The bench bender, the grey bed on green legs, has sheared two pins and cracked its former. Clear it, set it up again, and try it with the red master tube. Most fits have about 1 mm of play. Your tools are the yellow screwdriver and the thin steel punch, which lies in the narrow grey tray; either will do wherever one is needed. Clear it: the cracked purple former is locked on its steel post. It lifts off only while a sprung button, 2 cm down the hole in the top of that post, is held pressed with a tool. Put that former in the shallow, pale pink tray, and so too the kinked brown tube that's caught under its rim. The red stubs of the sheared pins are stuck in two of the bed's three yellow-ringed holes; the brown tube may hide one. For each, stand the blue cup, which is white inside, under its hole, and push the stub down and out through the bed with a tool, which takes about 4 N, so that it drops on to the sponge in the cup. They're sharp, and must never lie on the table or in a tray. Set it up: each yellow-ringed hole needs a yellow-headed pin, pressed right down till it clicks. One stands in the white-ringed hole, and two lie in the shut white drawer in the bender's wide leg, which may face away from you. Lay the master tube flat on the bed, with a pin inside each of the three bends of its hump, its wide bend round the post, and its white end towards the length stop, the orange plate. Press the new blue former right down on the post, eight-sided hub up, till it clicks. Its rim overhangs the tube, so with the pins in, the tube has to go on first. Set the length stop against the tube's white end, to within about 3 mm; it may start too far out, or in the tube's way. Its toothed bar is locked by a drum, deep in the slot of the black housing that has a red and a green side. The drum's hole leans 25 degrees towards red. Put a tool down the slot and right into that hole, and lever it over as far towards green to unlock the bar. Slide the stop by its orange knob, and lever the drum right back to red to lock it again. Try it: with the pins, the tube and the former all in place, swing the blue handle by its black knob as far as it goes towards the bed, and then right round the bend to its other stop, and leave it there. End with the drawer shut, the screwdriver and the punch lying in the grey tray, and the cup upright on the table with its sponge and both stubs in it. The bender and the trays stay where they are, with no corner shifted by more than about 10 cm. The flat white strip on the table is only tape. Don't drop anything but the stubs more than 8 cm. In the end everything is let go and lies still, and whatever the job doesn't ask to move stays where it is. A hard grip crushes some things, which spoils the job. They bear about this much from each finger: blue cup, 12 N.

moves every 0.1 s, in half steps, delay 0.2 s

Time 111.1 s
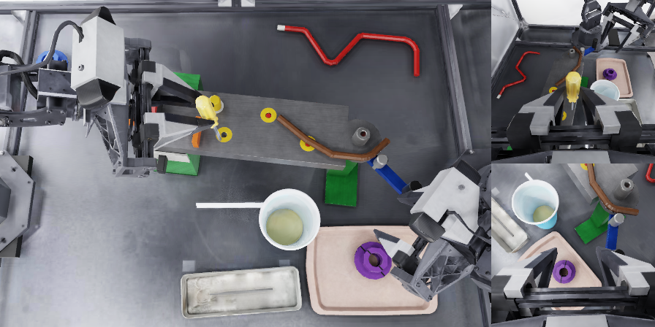C573 R545649278454578542562495578054 L489618303590543510510501401017

R450446539478492485500
R445470542476492484500
R443486543476490482500
R447492544479492485500
R452504533483494488500
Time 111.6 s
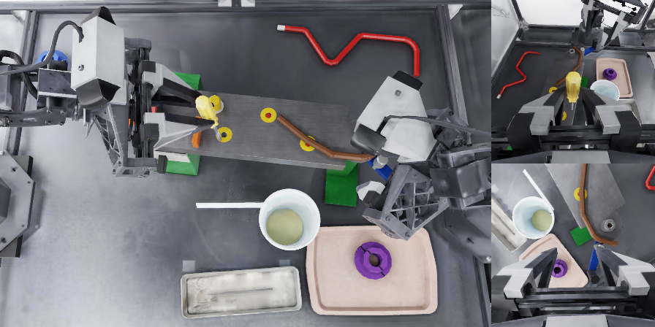C573 R537639290468591526556496583054 L489618303590543510510501401017

R459510523488494492500
R464512516489494495500
R468508515492494500500
R471504512494496500500
R472500510495496503500
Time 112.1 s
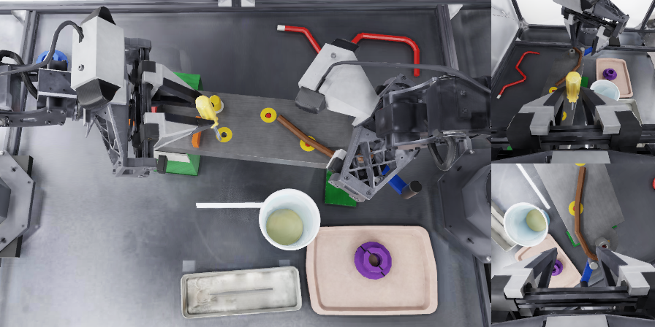C573 R531643298480597516552497585054 L489618303590543510510501401017

R470496508495496503500
R472496508495496503500
R472496508495496503500
R475496507497496503500
R475492505498496506500
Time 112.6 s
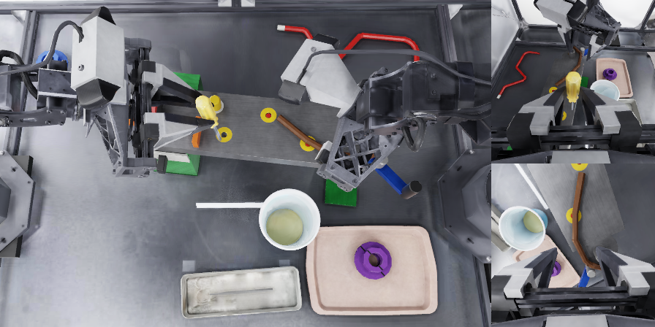C573 R529646300483598512551498586054 L489618303590543510510501401017

R479490500498498506500
R479486500500498508500
R480486498500498508500
R480486498500498508500
R482486499500498508500
R486488498500498506500
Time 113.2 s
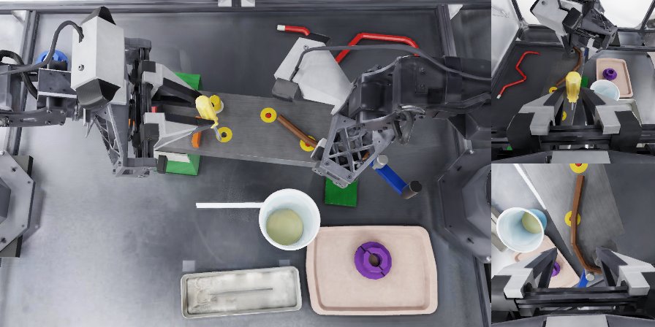C573 R528647301484598511551499586054 L489618303590543510510501401017

R490492499
R494496500
hold
hold
hold
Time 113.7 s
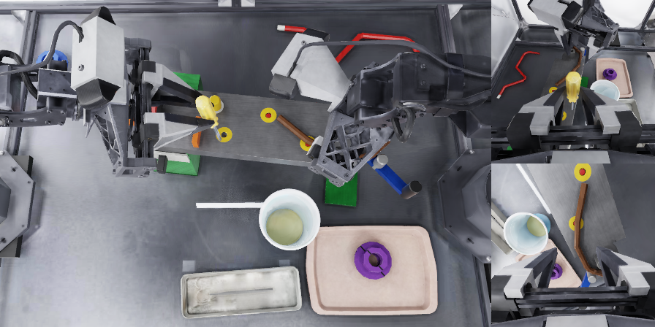C573 R526645301481598511550500587054 L489618303590543510510501401017

hold
hold
R500500500500498500474
R497500501498494499474
R497498501500496500485
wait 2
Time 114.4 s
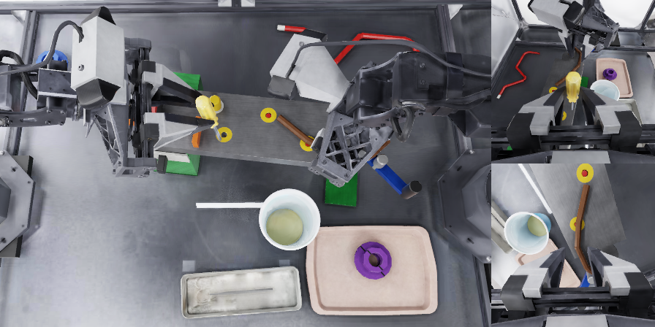C573 R525645301481598510548500588030 L489618303590543510510501401017

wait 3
R497520501
R497532503
R499538504
R503538503
R505536504
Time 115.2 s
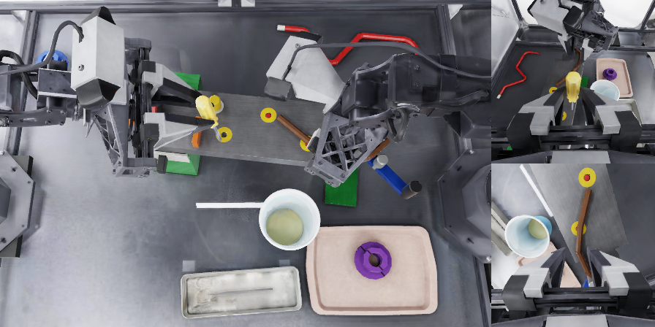C573 R524647301479597510547501588029 L489618303590543510510501401017

R508532502
R508526502
R508524502
R506524502
R505524504
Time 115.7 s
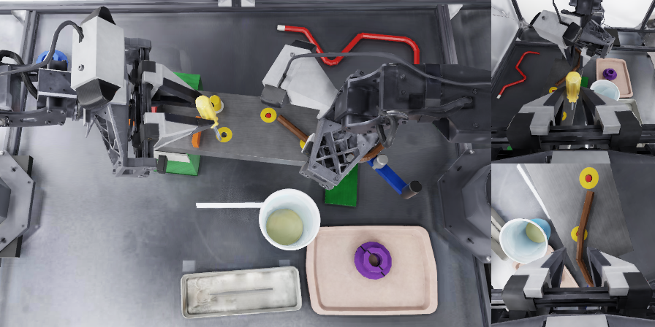C573 R523652302479597510547501588029 L489618303590543510510501401017

R508526502
R510520503
R508514500
R508510500
R510510501
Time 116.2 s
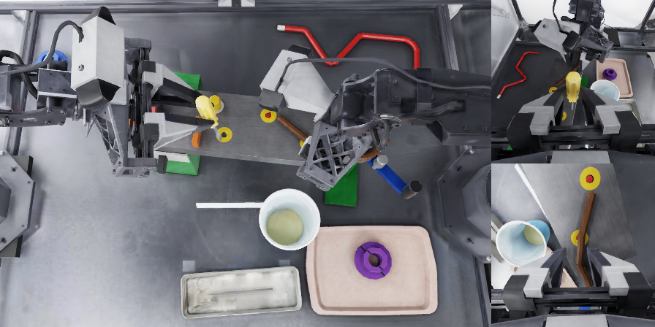C573 R522655302479597510547501588029 L489618303590543510510501401017

R510510501
R510510501
R508508500
R504504501
hold
hold
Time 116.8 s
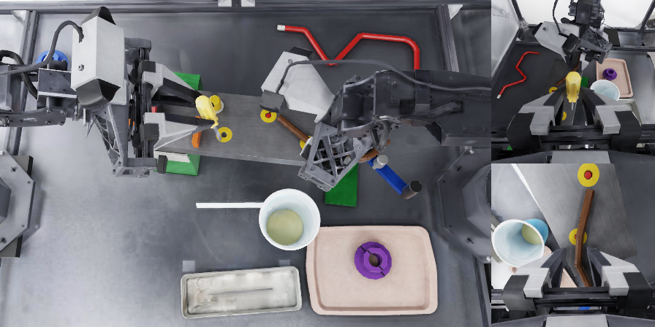C573 R523656302481598510548500588029 L489618303590543510510501401017

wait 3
R500498500500500500472
R501500498498500499472
R500500500500500500486
R501500498500498500492
R500500500500500500492
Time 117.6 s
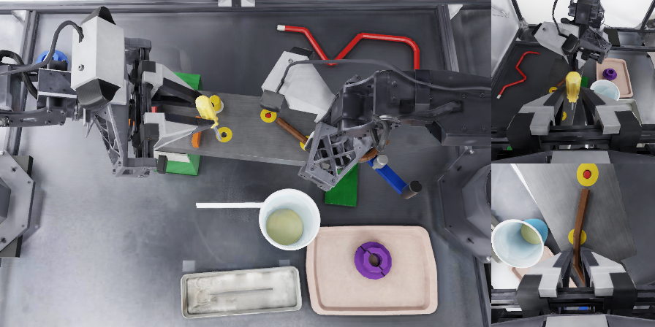C573 R524656302481598510548500588010 L489618303590543510510501401017

R500500500500500500492
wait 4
R501474498
R500448500
R505420485499498502492
R509406469501494504492
R522420448501492504492
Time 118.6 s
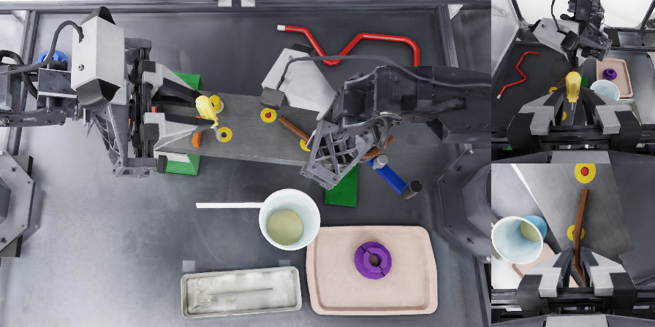C573 R525653302483598510548499588009 L489618303590543510510501401017

R528440431501490504492
R532454424501488504492
R520468448501492504492
R522486448501492504492
R528502442501492503492
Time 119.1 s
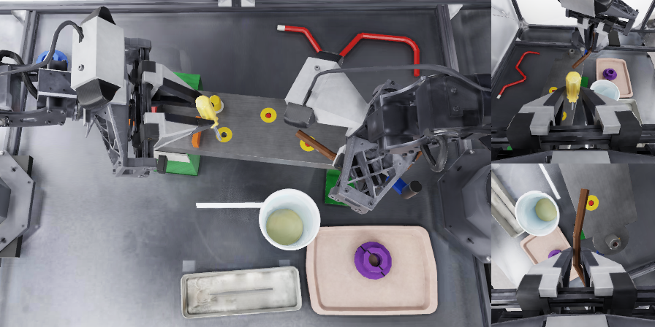C573 R531640291482598508544500590009 L489618303590543510510501401017

R536508425502488501492
R525506445500490500492
R521518452499490502492
R522534450501492503492
R524544436501490503492
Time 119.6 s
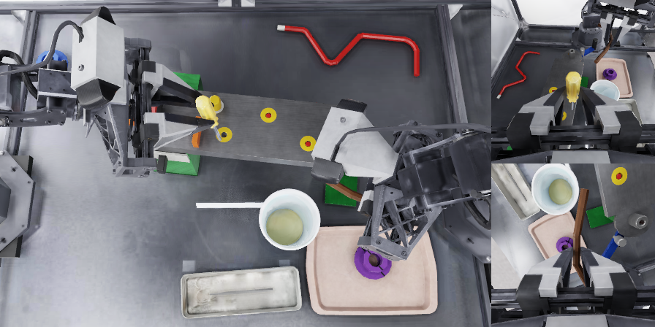C573 R537641278481598507538500592009 L489618303590543510510501401017

R517530451502490501492
R514536460500492500492
R514548460499494502492
R515562450501492503492
R510546459502492501492
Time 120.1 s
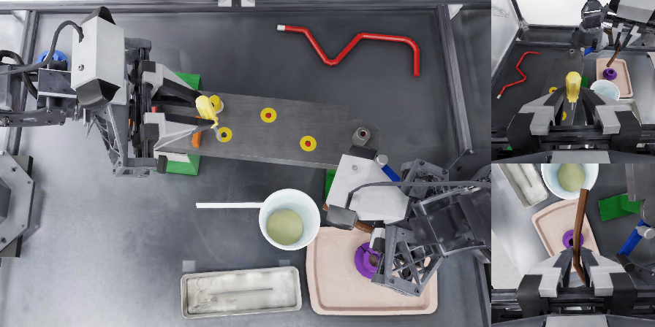C573 R541650269481598506535501594009 L489618303590543510510501401017

R509552465503492499492
R508562467503494499492
R511572457500492500492
R510552468500492500492
R507554471502494501492
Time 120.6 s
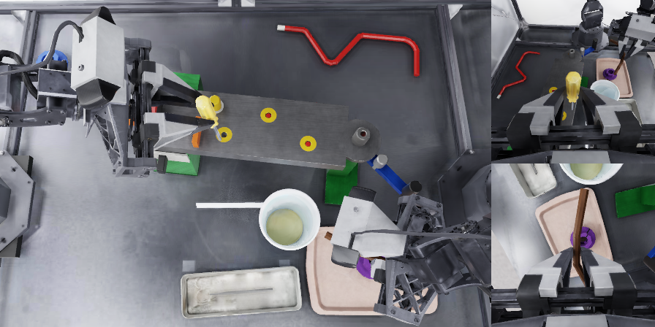C573 R544662260480598506531501595009 L489618303590543510510501401017

R505564470503494499492
R509578465503492499492
R506554473502494501492
R507556477502494501492
R506562479
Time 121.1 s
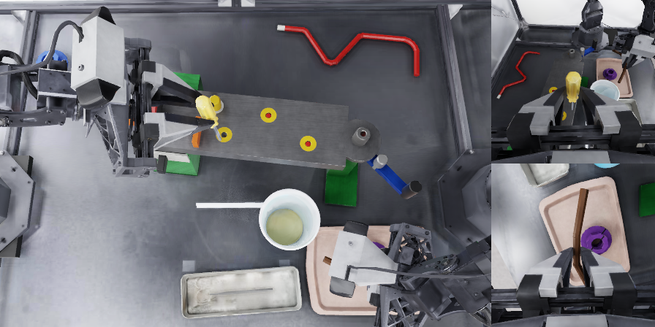C573 R545675254480598505528501596009 L489618303590543510510501401017

R505564476503494499492
R506550481
R505540489
R506538495
R505534497
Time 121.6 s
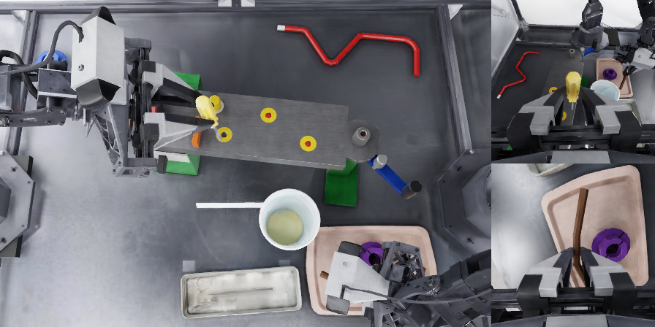C573 R546686249480598505526500597009 L489618303590543510510501401017

R503528497
R505524497
R505522497
R503520497
R504522499
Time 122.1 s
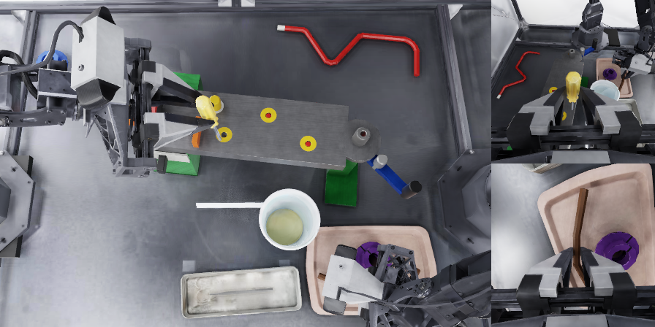C573 R546692249480598505526500597009 L489618303590543510510501401017

R504520499
R504514499
R505508497
R505504497
R504504499
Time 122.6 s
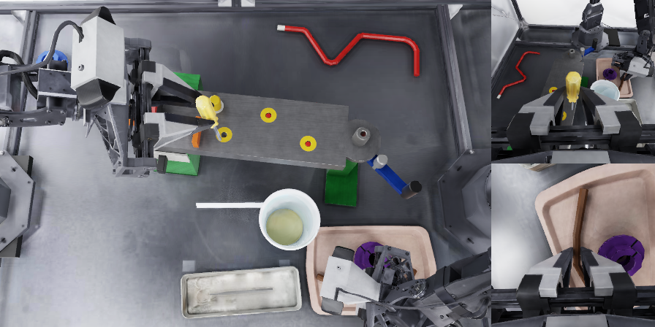C573 R546695249480598505526500597009 L489618303590543510510501401017

R504504499
R507502498
R504502499
hold
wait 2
R502502501500500500514 L544510505499498504490
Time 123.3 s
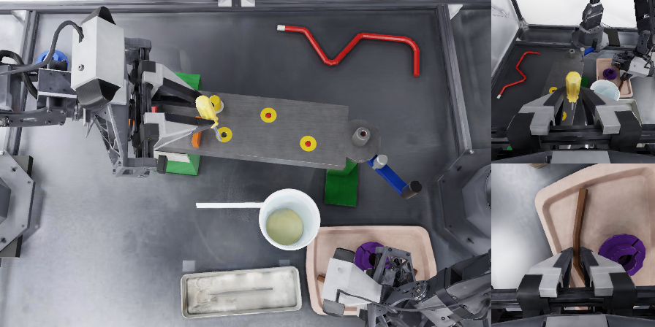C573 R546695249480598506525499597009 L489618303590543510510501401017

R501500498500500500514 L589524511498498506490
R497470501503506503511 L619524514498498506490
R495438503505516506500 L627522510
R476438503509526511500 L629520510499500504490
R458452500512534516500 L629516510499500504490
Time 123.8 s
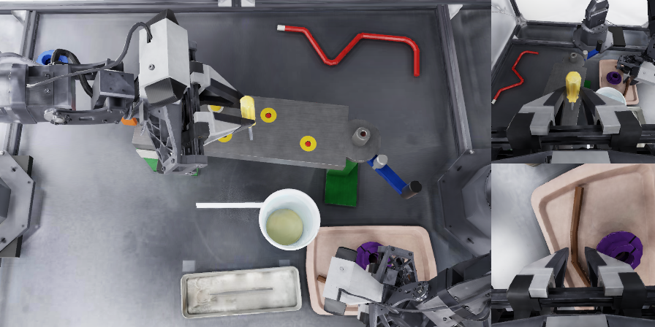C573 R547694250481598508528497596022 L504623306588547511512501401017

R449464497517542520500 L582508506
R445468494519544520500 L535496500
R438462491523552522500 L507482498
R433456492526558525500 L501480496
R430458497528562525500 L501484498
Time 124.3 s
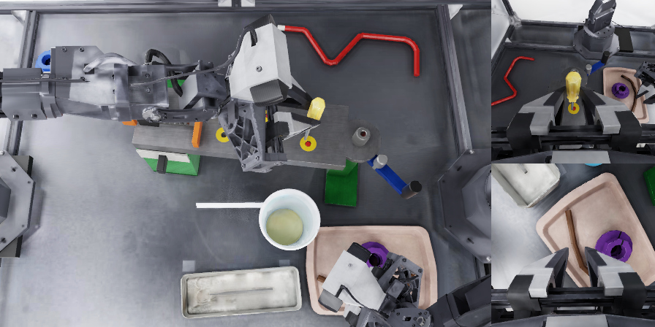C573 R539686251476593527557492581022 L523629308586551510512500401017

R430460502528562525500 L501482496
R432476517528562523500 L499486496
R432488531526562525500 L499488497
R437504550525556522500 L499492497
R441516563521552519500 L497490501
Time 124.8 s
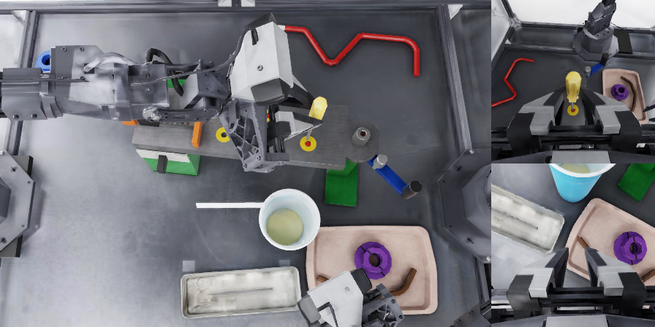C573 R526680253481581556590491544022 L523628307586550510512500401017

R445528571519546519500 L498492499
R447536576517544518500 L497492501
R465520554511528512500 L497492501
R477500526504512508500 L497496501
R487490507 L498494499
